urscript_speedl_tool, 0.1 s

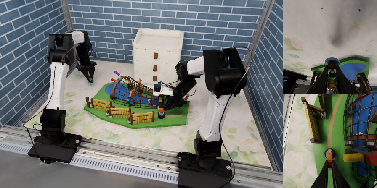R 119 628 700, -50 86 2, 7 2 100, 10. L -300 635 962, 15 97 -20, 79 0 61, 19. Camera 704, 0 62 79, 100 0 0

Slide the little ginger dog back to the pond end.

speedl(in_tool([0.029, 0.000, 0.016, -0.04, -0.01, 0.04]), a=5) # right
rq_move(255) # right
speedl(in_tool([0.000, 0.000, 0.000, 0.00, 0.00, 0.00]), a=5) # left
rq_move(255) # left
